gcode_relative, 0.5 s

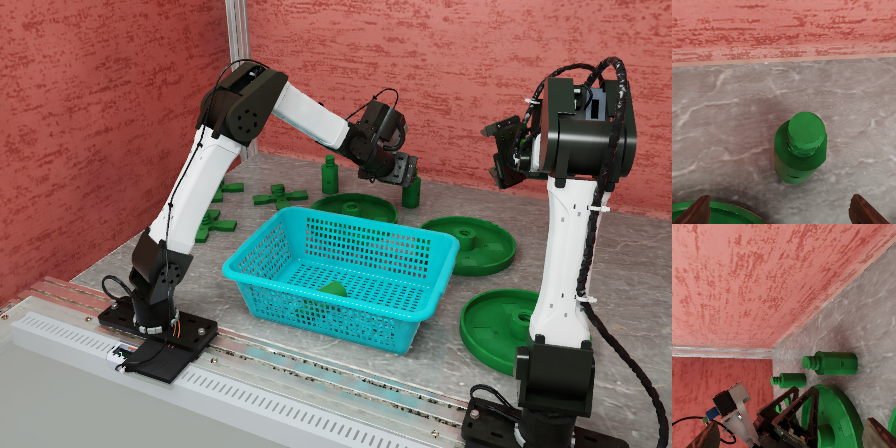R 522 -129 198, 73 62 -27, -5 -35 -94, 79. L 555 74 96, 81 -12 -57, -12 -99 4, 76. Camera -559 -265 618, 80 35 -49, 40 -92 -1

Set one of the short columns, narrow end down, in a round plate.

T1 G91 G1 X11.0 Y18.9 Z1.4 A6.0 B7.1 C2.8 S78.2
T2 G91 G1 X10.2 Y-12.0 Z-12.6 A1.4 B2.6 C-1.8 S75.0
